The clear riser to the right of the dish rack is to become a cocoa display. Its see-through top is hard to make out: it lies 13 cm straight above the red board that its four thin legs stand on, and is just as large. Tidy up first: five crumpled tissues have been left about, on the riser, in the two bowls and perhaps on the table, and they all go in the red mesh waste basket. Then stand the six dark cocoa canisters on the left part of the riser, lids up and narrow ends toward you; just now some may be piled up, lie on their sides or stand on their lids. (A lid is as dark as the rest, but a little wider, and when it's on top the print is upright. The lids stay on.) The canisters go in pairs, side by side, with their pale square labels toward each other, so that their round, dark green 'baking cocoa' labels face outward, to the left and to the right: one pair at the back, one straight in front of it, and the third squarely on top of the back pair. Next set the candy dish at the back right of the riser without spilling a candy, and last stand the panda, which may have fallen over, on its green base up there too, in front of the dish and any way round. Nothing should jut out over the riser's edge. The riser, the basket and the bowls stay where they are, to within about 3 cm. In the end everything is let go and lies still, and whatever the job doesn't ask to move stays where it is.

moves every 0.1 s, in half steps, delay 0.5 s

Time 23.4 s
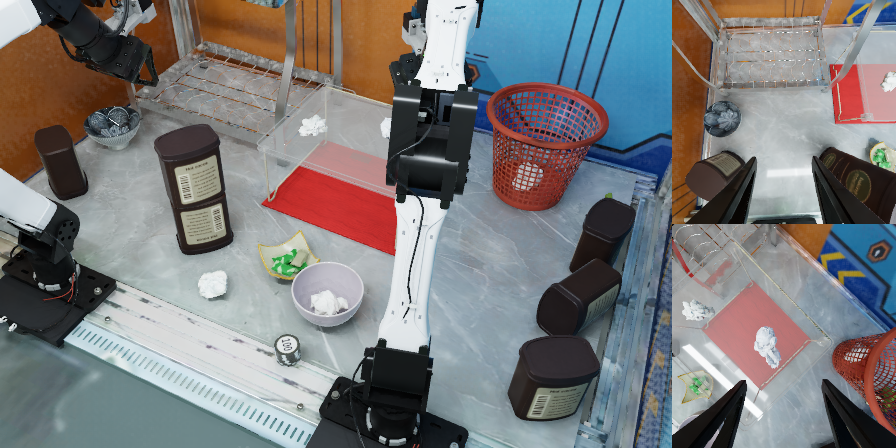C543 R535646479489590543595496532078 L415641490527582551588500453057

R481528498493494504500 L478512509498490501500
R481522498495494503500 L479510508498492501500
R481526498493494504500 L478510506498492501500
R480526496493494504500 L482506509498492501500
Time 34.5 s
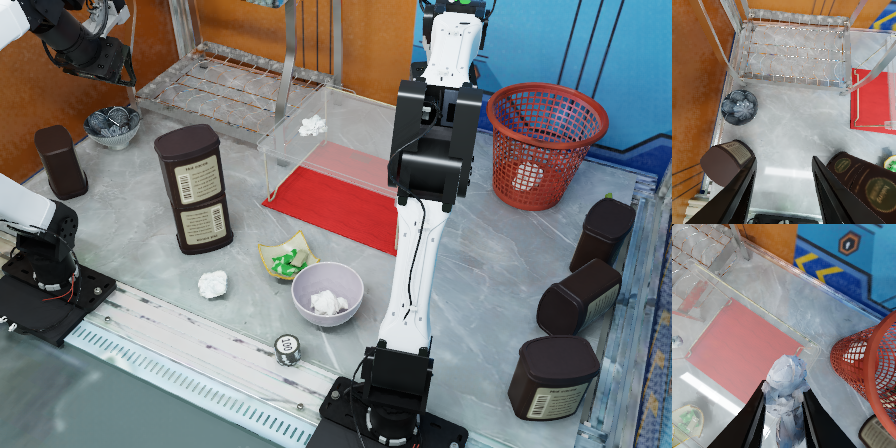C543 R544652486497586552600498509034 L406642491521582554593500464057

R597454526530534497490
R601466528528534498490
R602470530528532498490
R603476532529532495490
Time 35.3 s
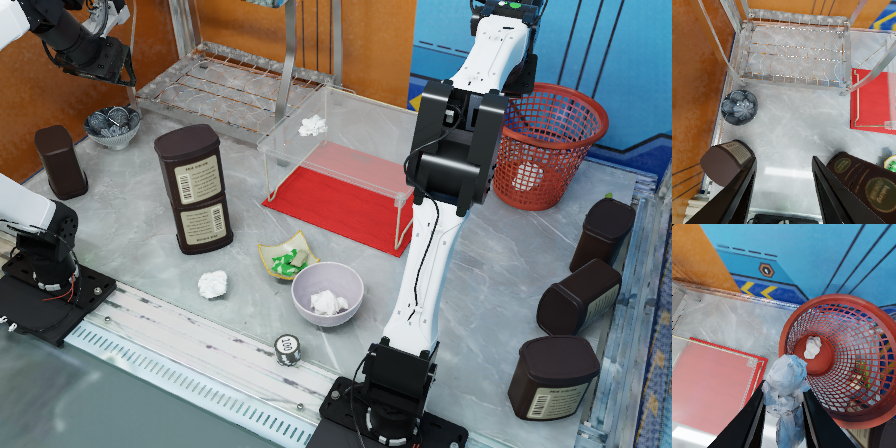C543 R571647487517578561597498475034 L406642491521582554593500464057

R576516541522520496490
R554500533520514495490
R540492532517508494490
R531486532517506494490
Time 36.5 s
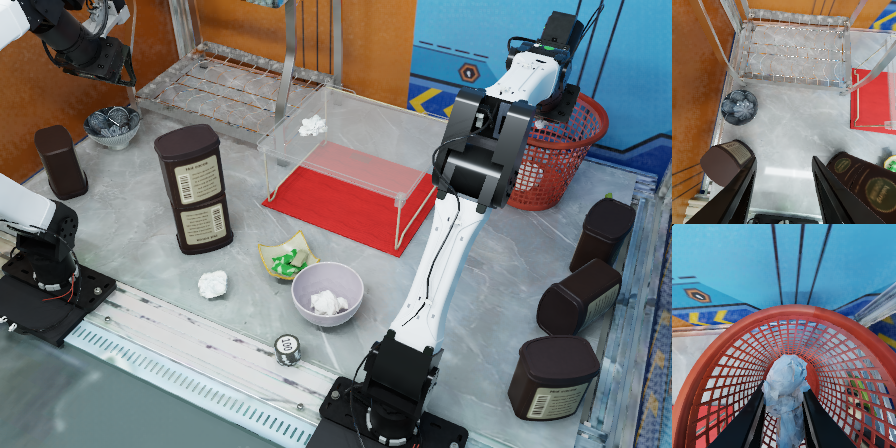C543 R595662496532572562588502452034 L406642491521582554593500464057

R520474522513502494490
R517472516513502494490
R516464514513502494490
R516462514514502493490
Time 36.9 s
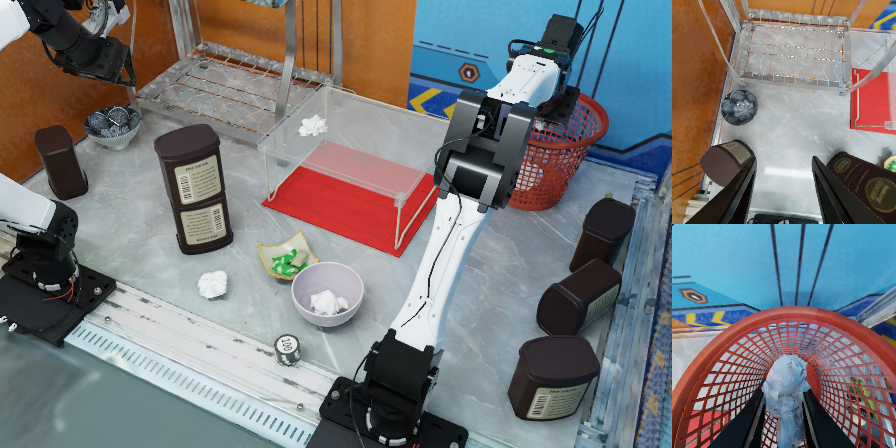C543 R596663498532571562588502452034 L406642491521582554593500464057

R516462514513502494490
R516462514513502494490
R515464513513502494490
R512466512513502496490
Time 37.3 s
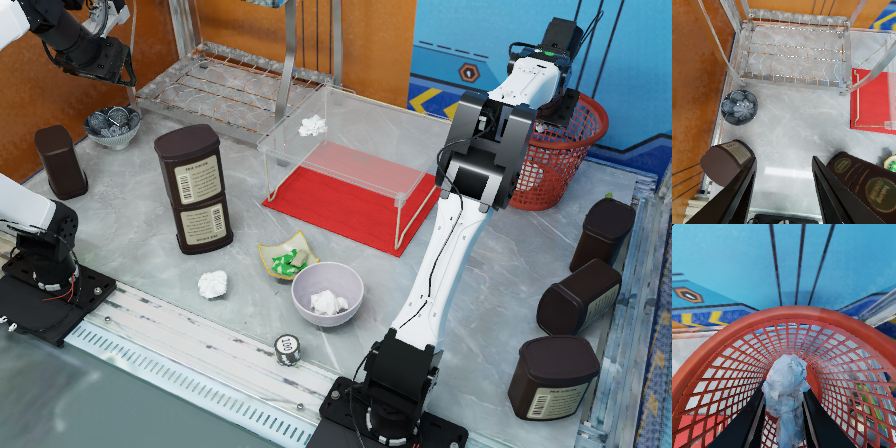C543 R597665499532572562588502452034 L406642491521582554593500464057

R512468512512502497490
R512468512512502497490
R512468512511502495490
R512468512511502495490
R512468512511502495490
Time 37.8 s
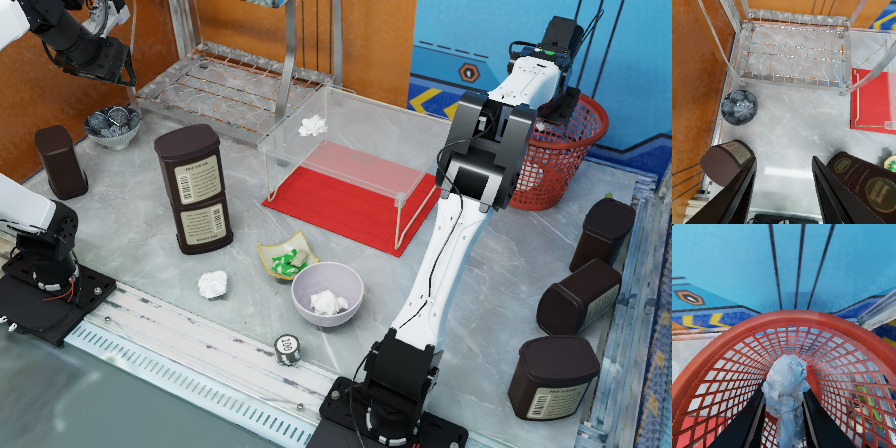C543 R598664499533571562587502452034 L406642491521582554593500464057

R512468512512502497490
R512468512512500497490
R512472510512500497490
R512476510510500497490
R511476508510500497490
R511476508509500496490
R511478508509500496490
R511478508510500497490
R511478508510500497490
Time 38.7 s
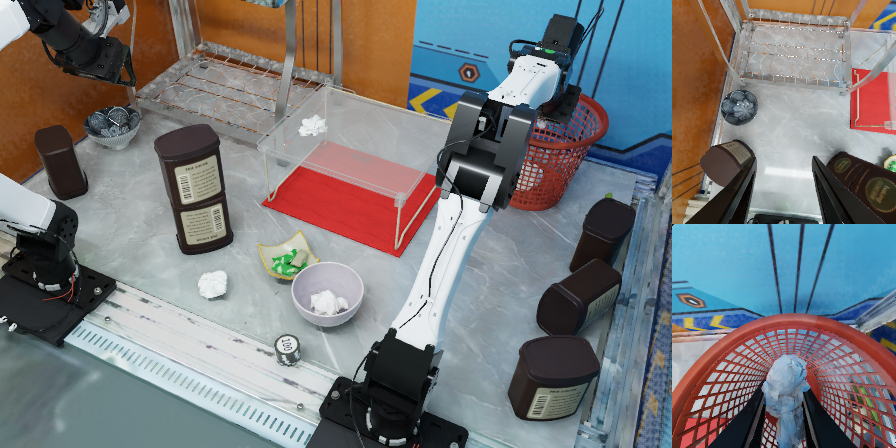C543 R598663499533570563587502451034 L406642491521582554593500464057

R509478509510500497490
R508478507510500497490
R508478507510500497490
R508480507508500498490
R508480507508500498490
R509480505508500498490
R512472507512502497538
R516462510516502497537
R514462511516502497531
R513466509514500497500
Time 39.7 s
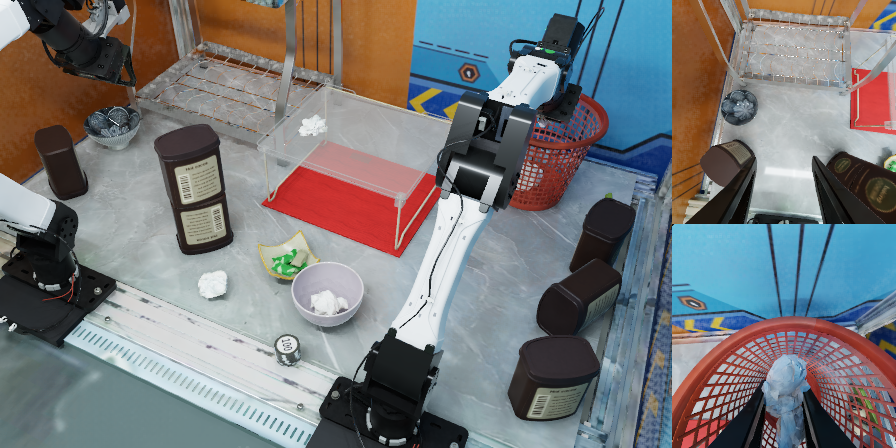C543 R598663500534570563587502451034 L406642491521582554593500464057

R503454487511502499500
R491442469507504501500
R471426454504510505500
R453402445505514506500
R443388448507518505500
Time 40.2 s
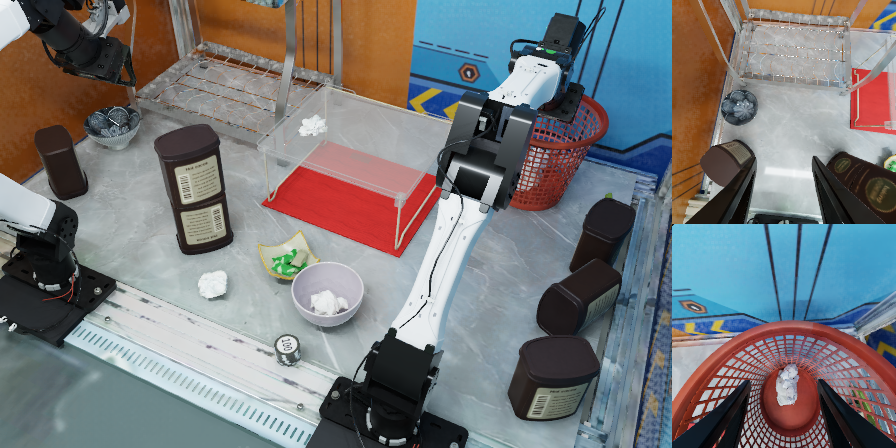C543 R599662500535568564587502451069 L406642491521582554593500464057

R429404455505516506500
R410430466502514508500
R403454470498512510500
R432466475499510507500
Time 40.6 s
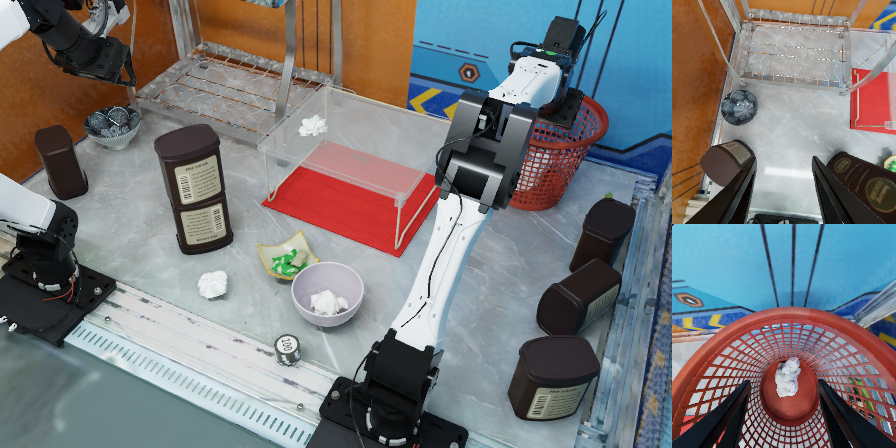C543 R597662496534571562586504448069 L406642491521582554593500464057

R437466475501510506500
R434462475502512504500
R418460473502512504500
R430454481504508503500
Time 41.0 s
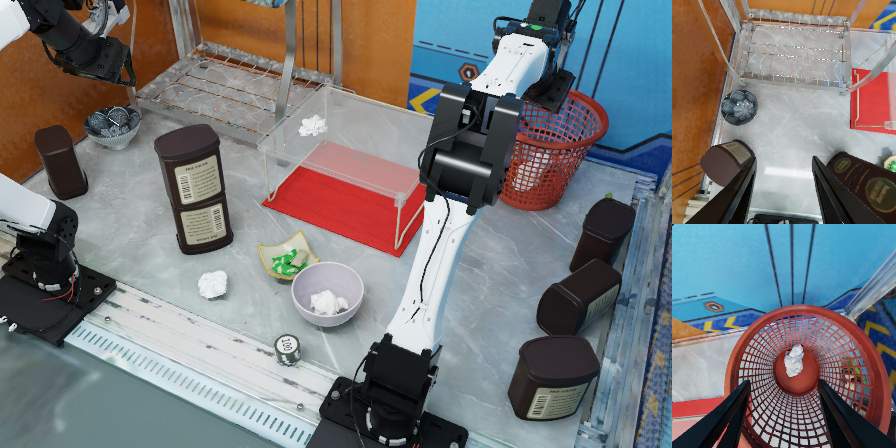C543 R587651491536572560582507443069 L406642491521582554593500464057

R430454481505506502500
R433460477504508503500
R422464474501510502500
R438464477503508501500
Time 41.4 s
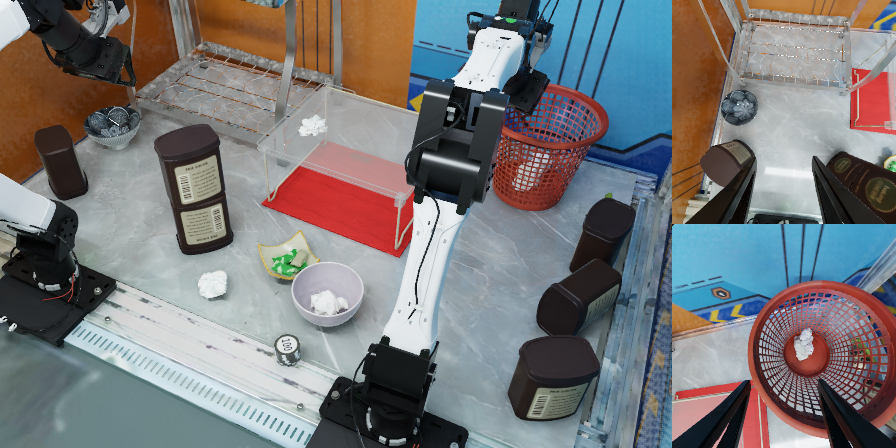C543 R576651488535576555579508439069 L406642491521582554593500464057

R431464478503506501500
R432466475503508501500
R422466474503508501500
R438466477504506500500
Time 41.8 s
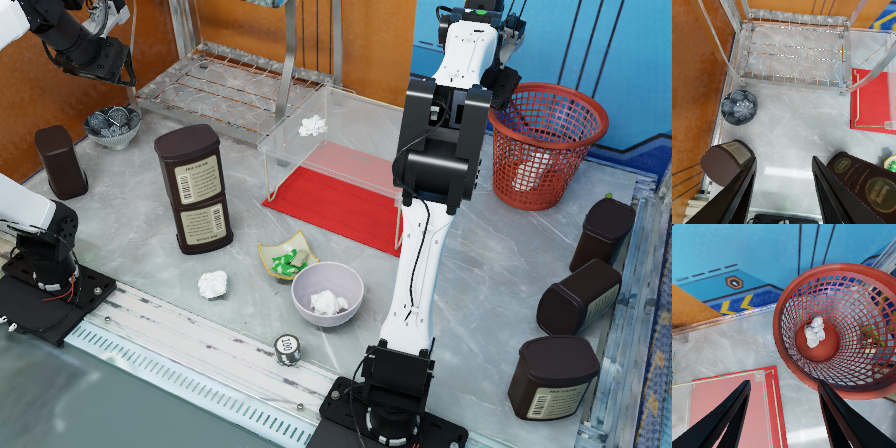C543 R564650488534578553578508438069 L406642491521582554593500464057

R437468475504506498500
R436468474504506498500
R424468473502506499500
R439468476
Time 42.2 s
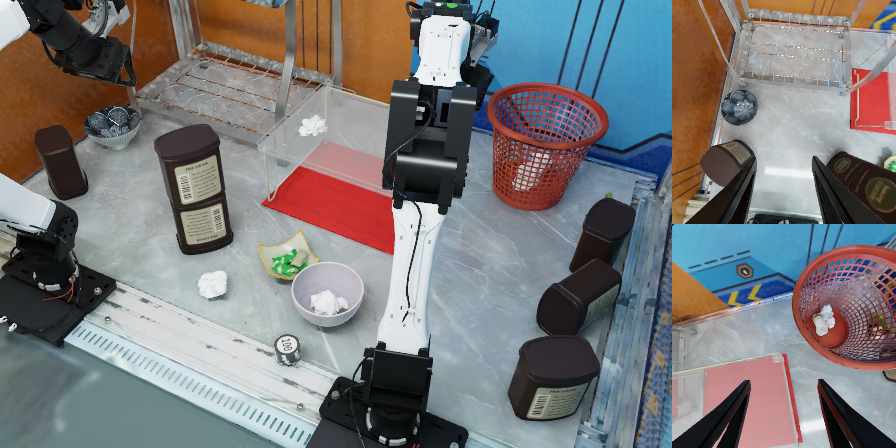C543 R553649487533579551577508437069 L406642491521582554593500464057

R439466476504506498500
R440462478507506496500
R429458479509506496500
R443458484510504497500
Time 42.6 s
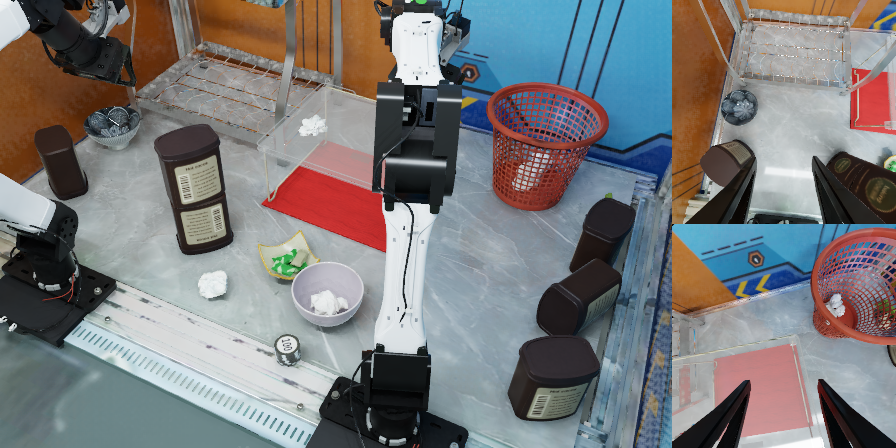C543 R541649485533580550578507437069 L406642491521582554593500464057

R443458484510504497500
R443460484509506496500
R432462484508506494500
R445468487507504496500
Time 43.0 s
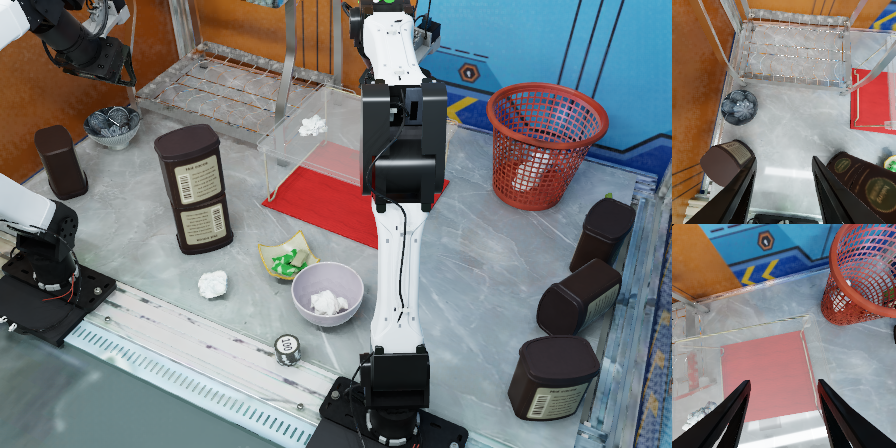C543 R529650483533582547578505438069 L406642491521582554593500464057

R443484488505504496500
R445496487501506493500
R432498489503506492500
R444494490504504494500
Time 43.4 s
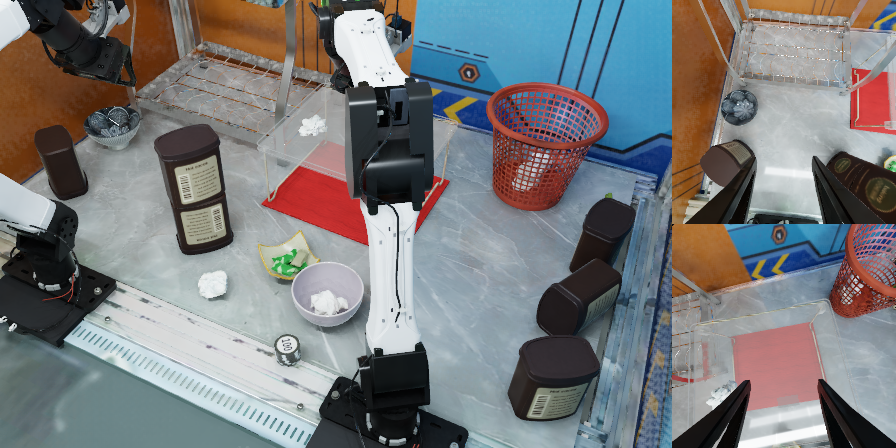C543 R517647482533581549579505439069 L406642491521582554593500464057

R444494490505504493500
R446494495507506492500
R439494499509504491500
R449496496507504492500
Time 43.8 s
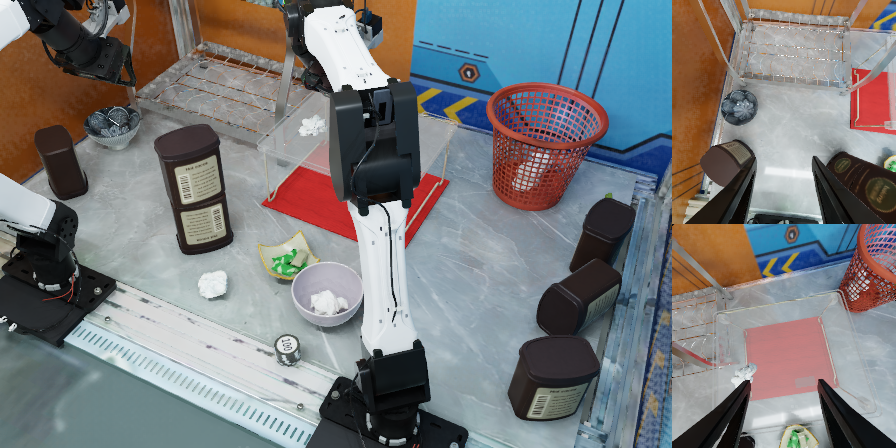C543 R506646481534579550579505439069 L406642491521582554593500464057

R462502499505504493500
R476504505507504492500
R479506508507504492500
R477506507508502494500
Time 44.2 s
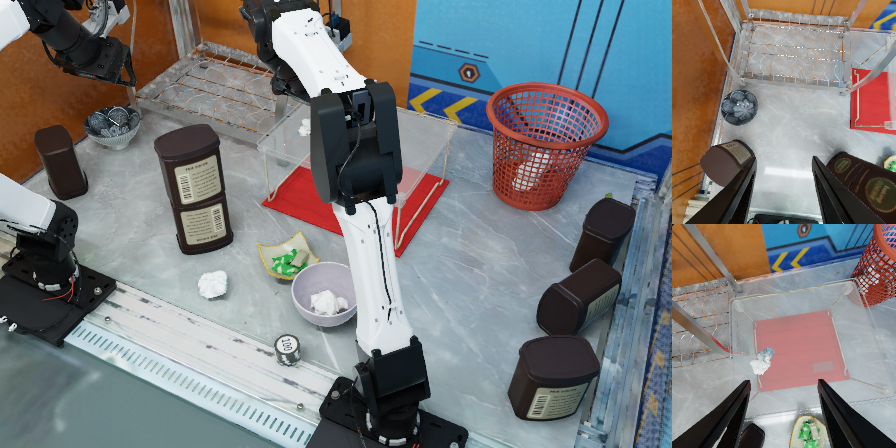C543 R492647480535578552580504441069 L406642491521582554593500464057

R479500508509502496500
R489498510507504496500
R500500509507504496500
R504502509505504496500
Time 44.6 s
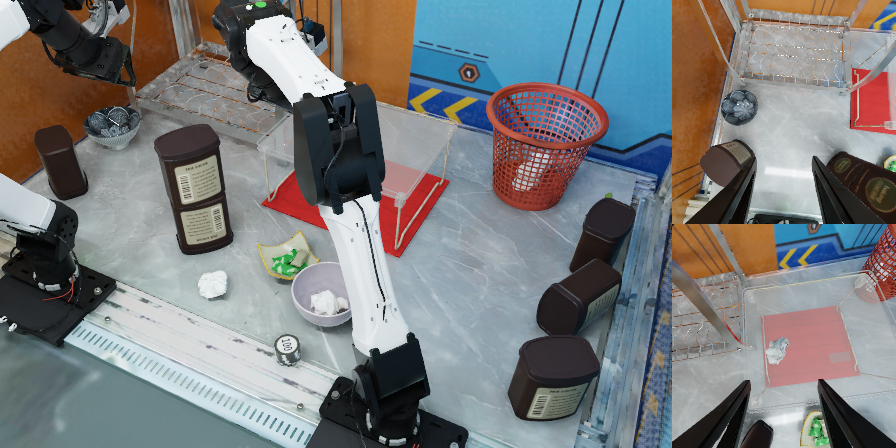C543 R486650480536577553581502441069 L406642491521582554593500464057

R505504506505502496500
R507510505502502495500
R507512505502502495500
R508506503502502495500
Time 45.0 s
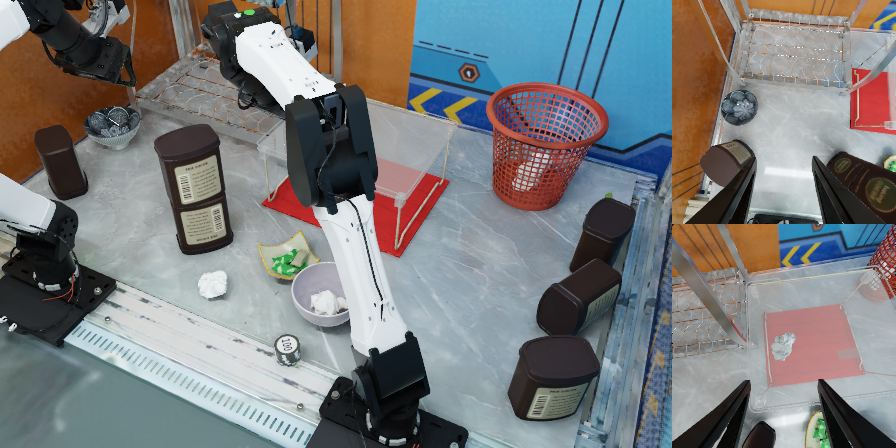C543 R483653481537576553581501441069 L406642491521582554593500464057

R508504503502502495500
R508502503502502495500
R508500503502502495500
R510500502502502495500
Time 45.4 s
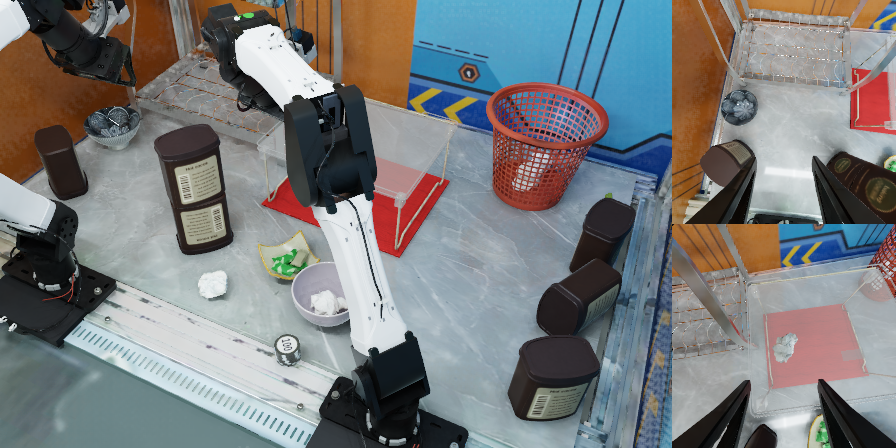C543 R482654482537576553581501441070 L406642491521582554593500464057

R510500502502502495500
R510500502502502495500
R509500500502502495500
R509500500502502495500
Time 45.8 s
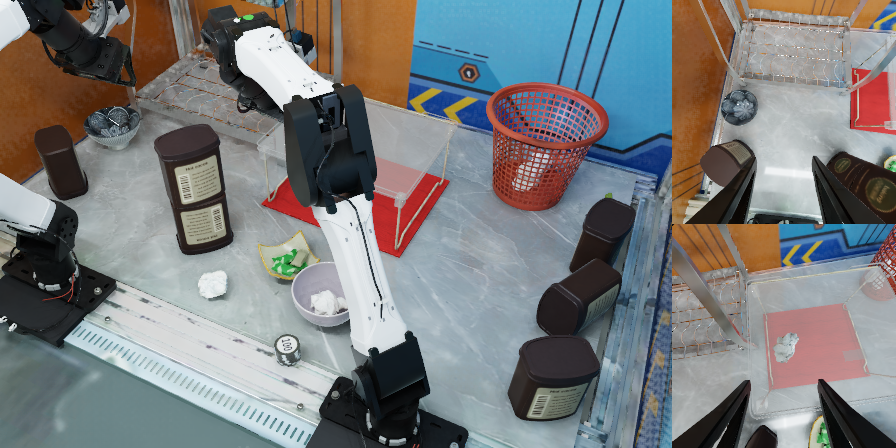C543 R482654482537576554581502441070 L406642491521582554593500464057

R507498501
R507496501
R505496502
R504496500
R506496499
R506496499
R507496501
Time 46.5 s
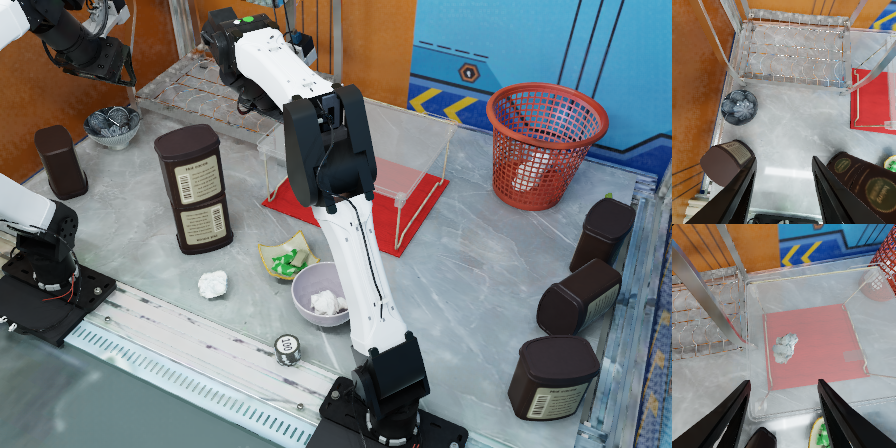C543 R483655482538576553581501441070 L406642491521582554593500464057

R506494499
R506494499
R504494500
R507494501
R507494501
R507494501
R504494500
R504494500
R504494500
R509504522503500496509
R512514543505500497509
R515530553506500499505
R520536550506500499500
R519524538507498501500
R516524528
R511524522502496499500
R508518521
R507514519
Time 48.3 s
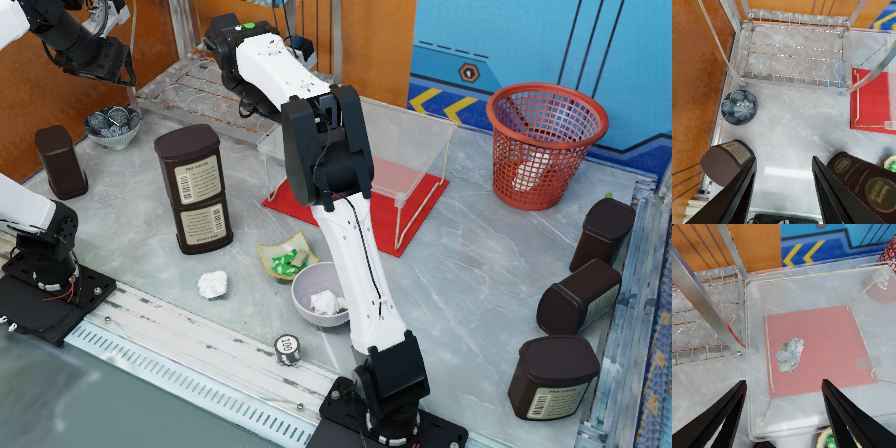C543 R483659487539575554581501441078 L406642491521582554593500464057

R506516513
R506520508
R508522507496498500500
R508522507
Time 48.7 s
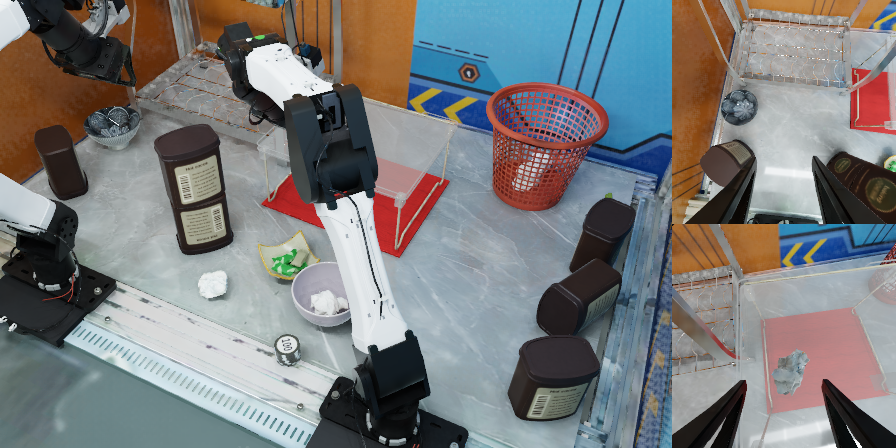C543 R486664490540574555580501441078 L406642491521582554593500464057

R510524506
R507520505
R504516503
R500506504
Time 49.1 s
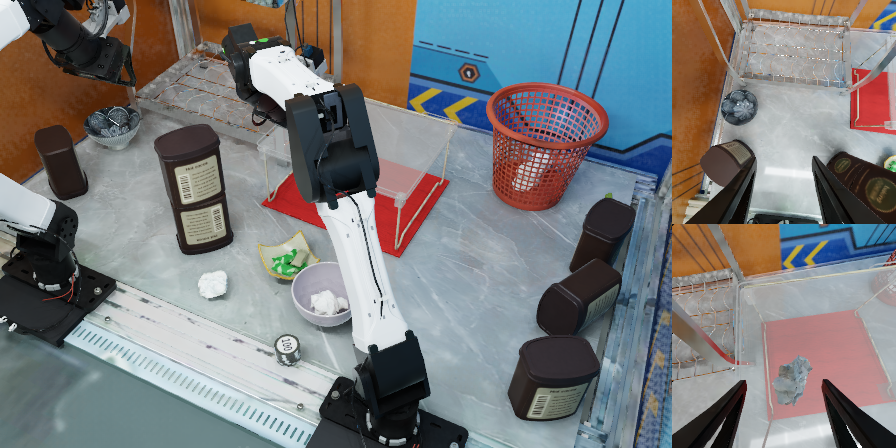C543 R487665492540573556581501441078 L406642491521582554593500464057

R499506503
R499506503
R498506501
R500506500
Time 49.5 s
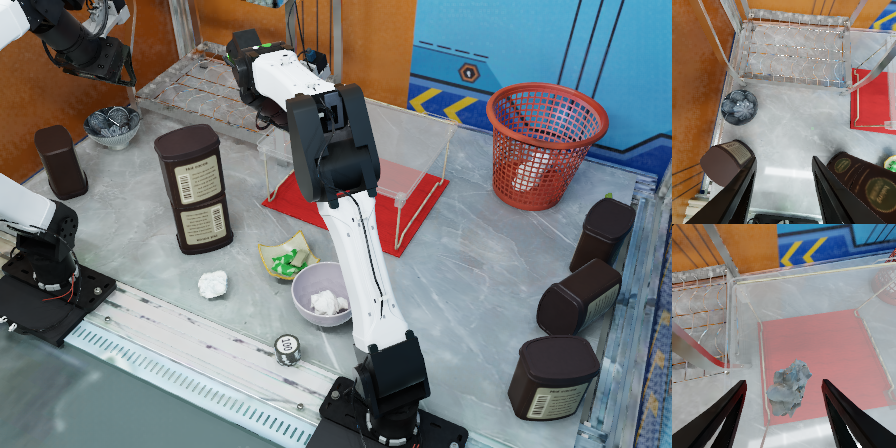C543 R489668492541573554580500440078 L406642491521582554593500464057

R500506500
R500506500
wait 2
R500504500
hold
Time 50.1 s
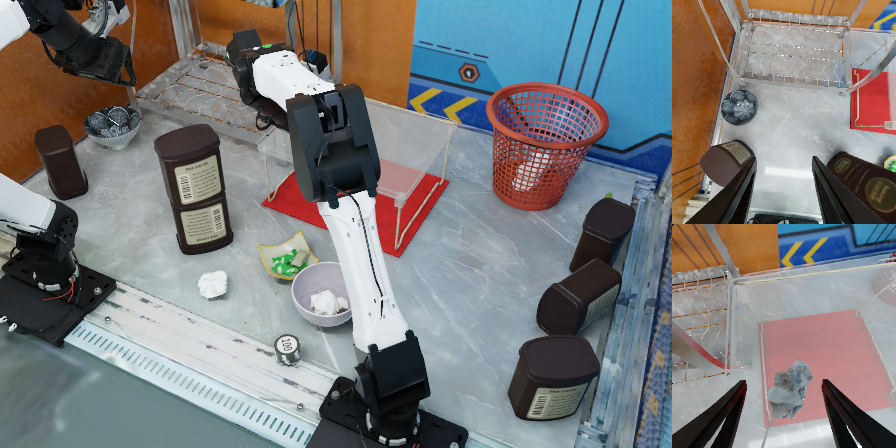C543 R489668493540573555580500440078 L406642491521582554593500464057

hold
R499504498
R500502496
R500502496
R500502496
R500502496
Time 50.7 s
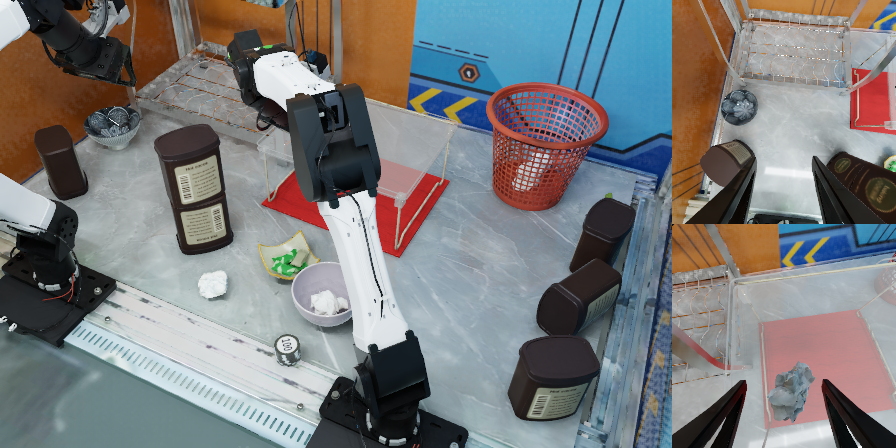C543 R489668493540573555581501441078 L406642491521582554593500464057

R500502496
R500502496
R500502496
R500502496
R500502496
R500502496
R500502496
R500502496497500499460
R498502496497500499460
R500502496497500499460
R502504495496502497461
R502504495496502497468
R502504495496502497471
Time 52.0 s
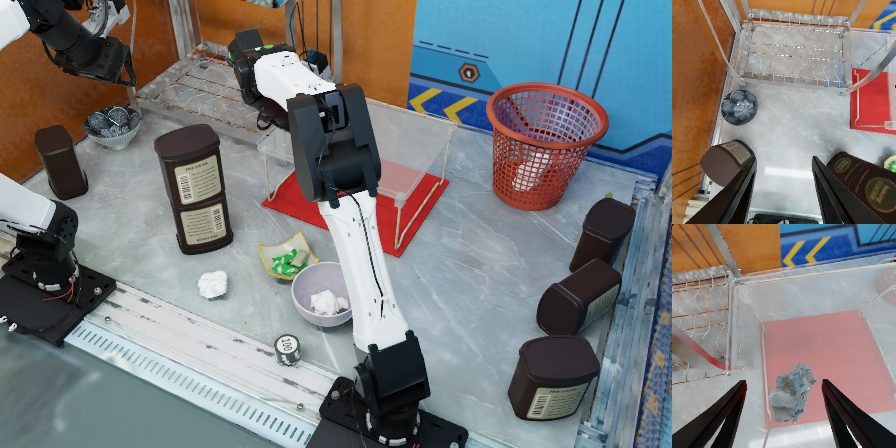C543 R489668493539573556581501441069 L406642491521582554593500464057

R501504497497502499471
R502504499499502498471
R502504499
R500504500
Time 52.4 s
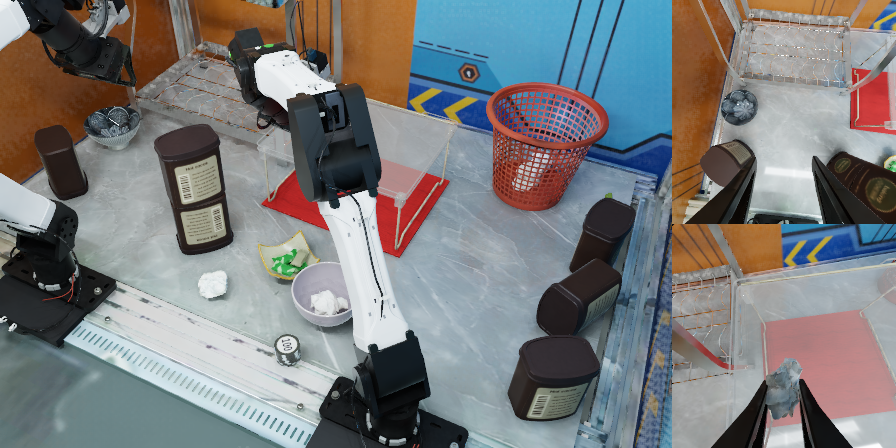C543 R488668493538574556581502442030 L406642491521582554593500464057

R500504500
R502504499
R502504499
R500504500
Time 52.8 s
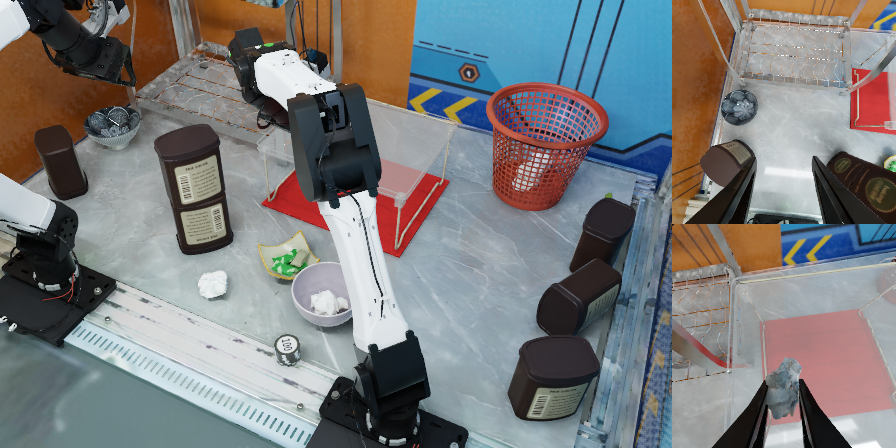C543 R488668493538574555581501442030 L406642491521582554593500464057

R501476488498502496490
R500448478497502495490
R501406475501498497490
R502370481510496502490
R533368490513494505490
R562372494515492508490
R586394498514496506490
R596414504514498506490
R579440506511498504490
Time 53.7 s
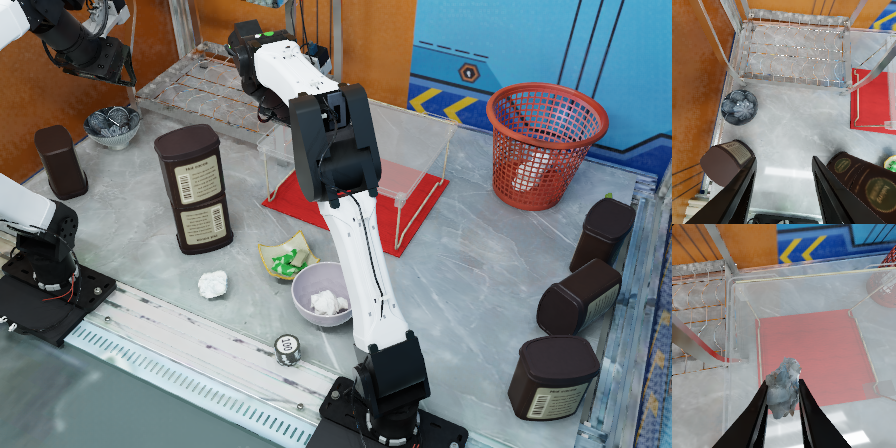C543 R489661490539576552582497443030 L406642491521582554593500464057

R568454511511496504490
R569454513514496502490
R573450513517498503490
R578440513521500501490
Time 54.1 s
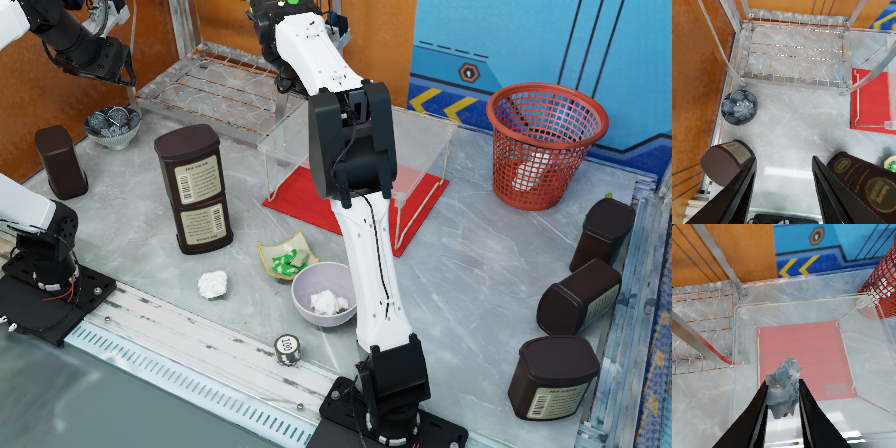C543 R502647488535577554583502444030 L406642491521582554593500464057

R578436518523498502490
R573440517522498500490
R578444518522498500490
R578444518521498498490
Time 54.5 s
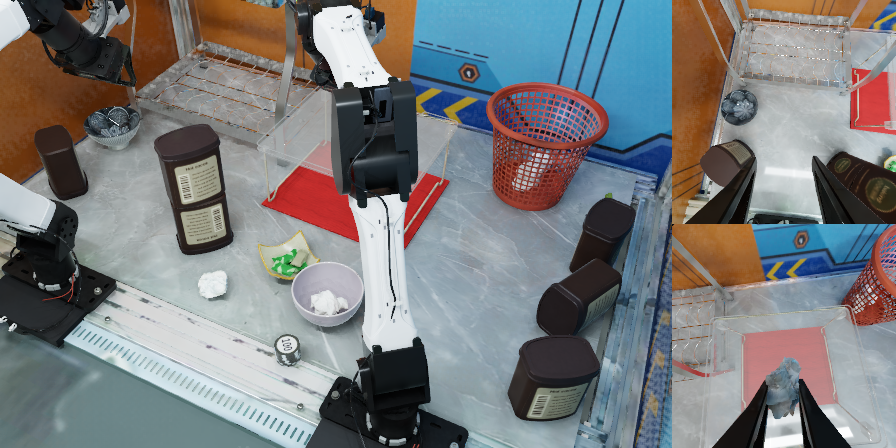C543 R513648488533580550583500445030 L406642491521582554593500464057

R575446517523498497490
R578442518524498495490
R579442519524498495490
R578440522526498494490
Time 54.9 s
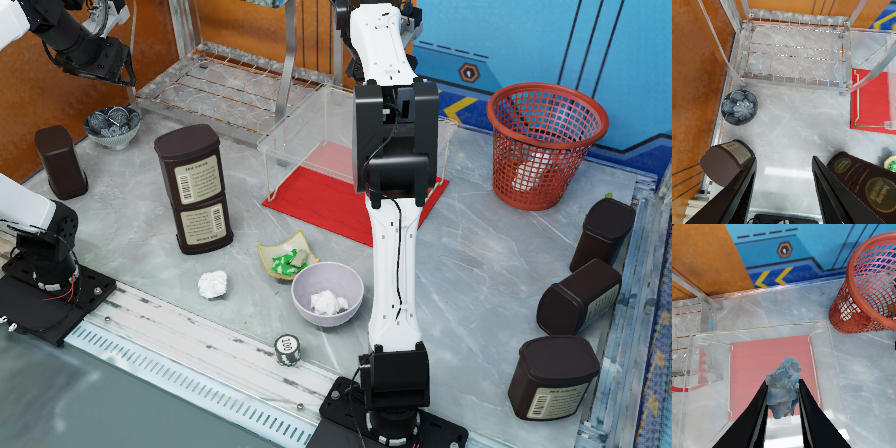C543 R527646488532580551583502444030 L406642491521582554593500464057

R579440521525498492490
R582440522527496491490
R579442524524496490490
R582444527526496489490
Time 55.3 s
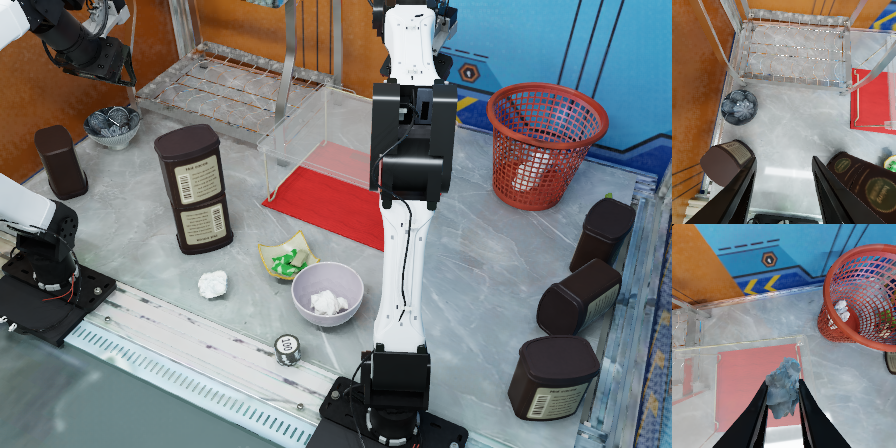C543 R541645487532580551582503443029 L406642491521582554593500464057

R583448528525496488490
R581450534527494487490
R586458538524494486490
R589468541523494484490
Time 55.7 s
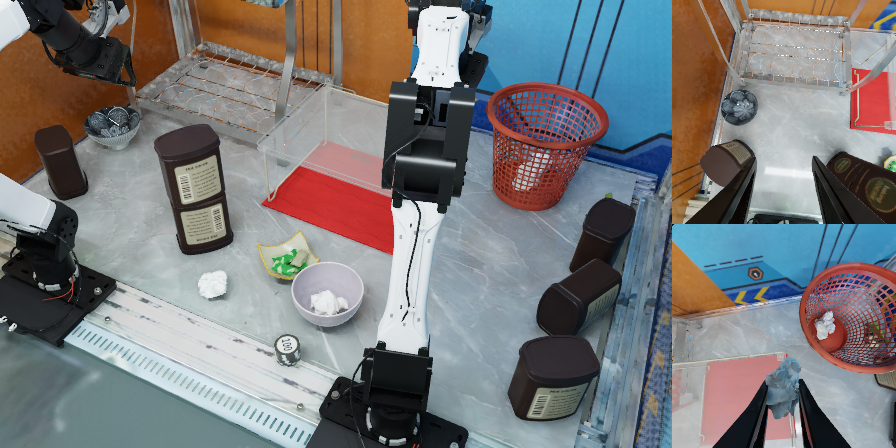C543 R555644487532578553582505443029 L406642491521582554593500464057

R586474543523494484490
R586484543522492485490
R585488545522492482490
R582490549522492482490
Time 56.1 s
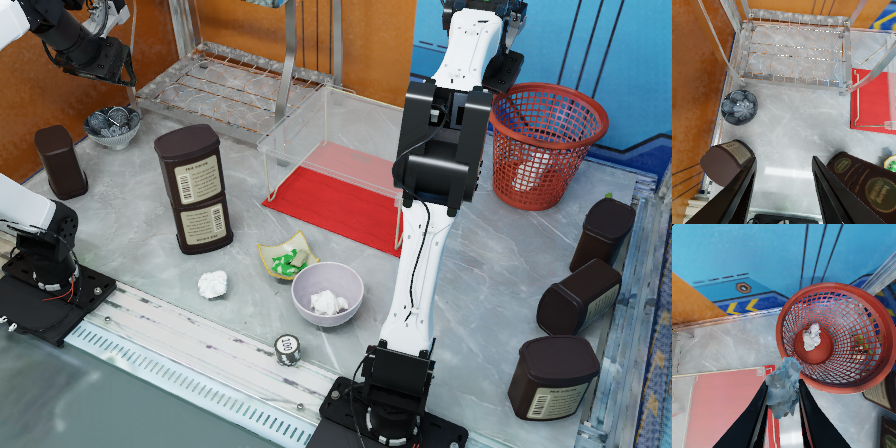C543 R568642486534575557583505444029 L406642491521582554593500464057

R577500552521492483490
R571506554521492483490
R563506556520494486490
R549504554518496487490
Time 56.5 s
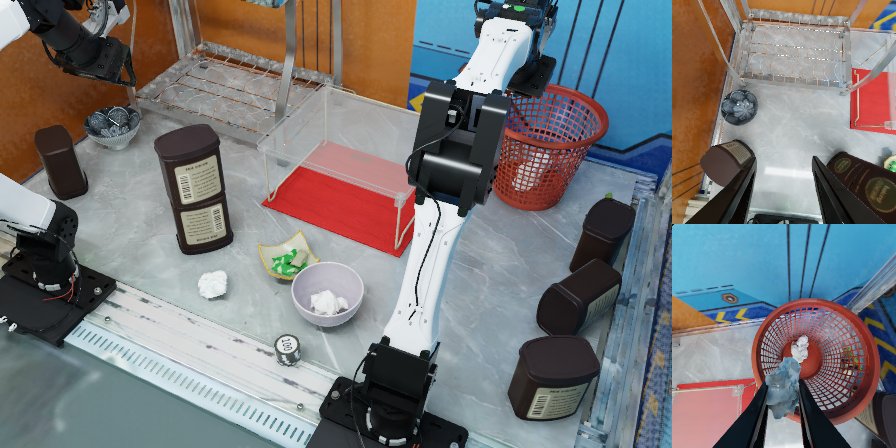C543 R583645488535573559584504446029 L406642491521582554593500464057

R537496553517496489490
R526490549517498489490
R525484546517500489490
R520478537517500489490
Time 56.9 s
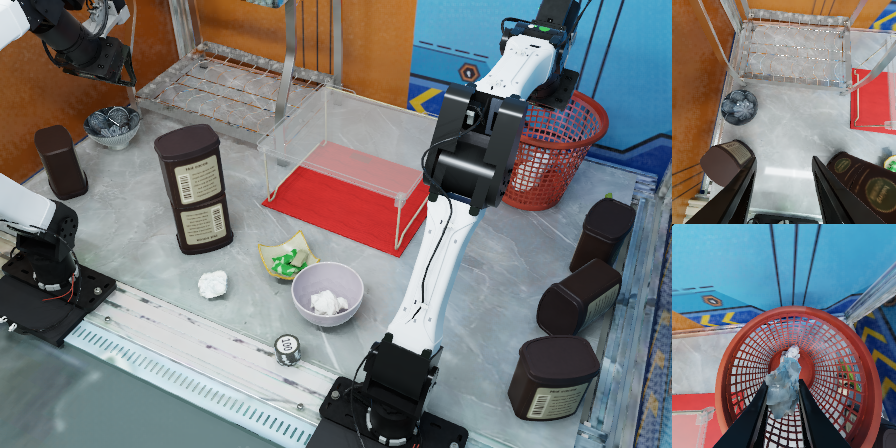C543 R593654491534572561586502449029 L406642491521582554593500464057

R519476535516502492490
R519476535516502492490
R521480534516502492490
R520486532514502493490
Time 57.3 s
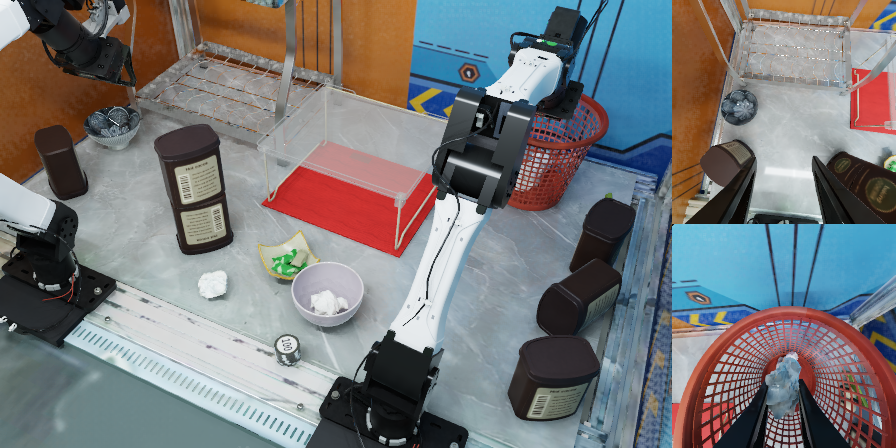C543 R596659494533572561587502451029 L406642491521582554593500464057

R520486532514502493490
R519484533514502493490
R518476531513502491490
R517468530515502490490
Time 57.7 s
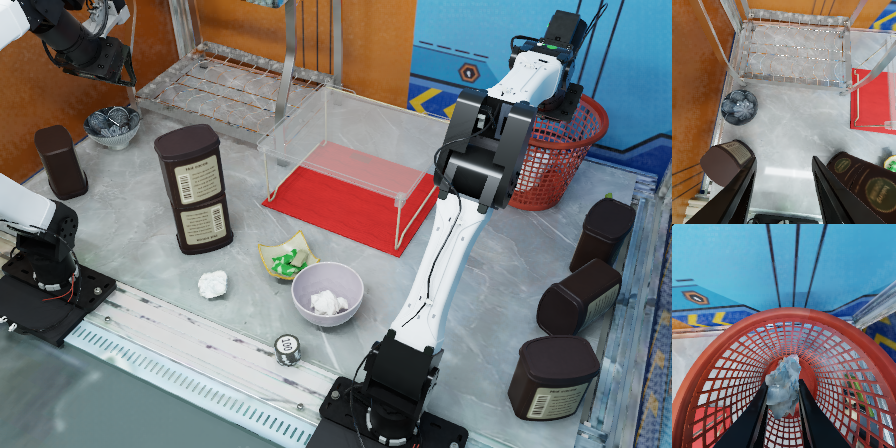C543 R597661496533572562587502451029 L406642491521582554593500464057

R518464527515504490490
R515466526515504490490
R515466526515504490490
R514468524513504491490
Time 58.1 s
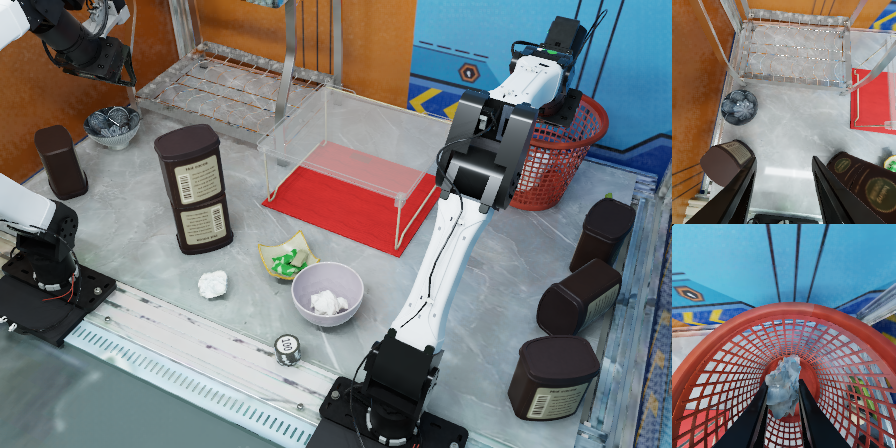C543 R597664497532573561587503452029 L406642491521582554593500464057

R514468524513504491490
R515466526515504490490
R514468524513504491490
R514468524513504491490
R514468524513504491490
R514470524513504491490
R514470524513504491490
R512474521513504494490
R511478519513502494490
R511478519511502495490
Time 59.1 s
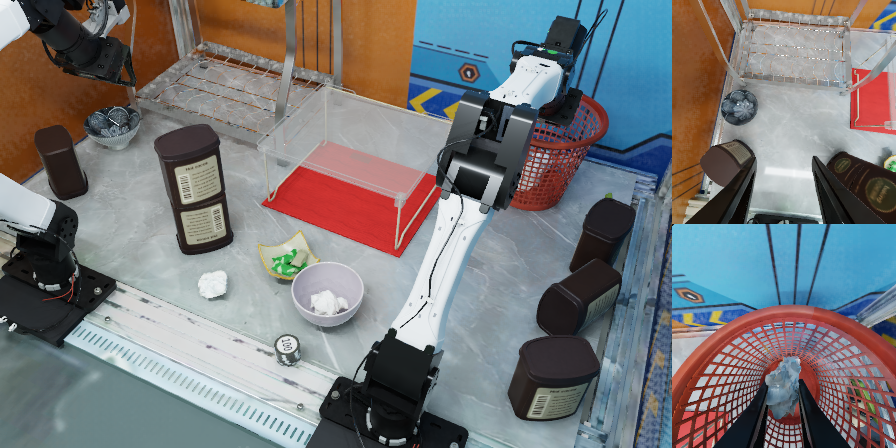C543 R598664497532572562587503452029 L406642491521582554593500464057

R511480519510504493490
R511482517511504495490
R510482515509504496490
R510482515509504496490
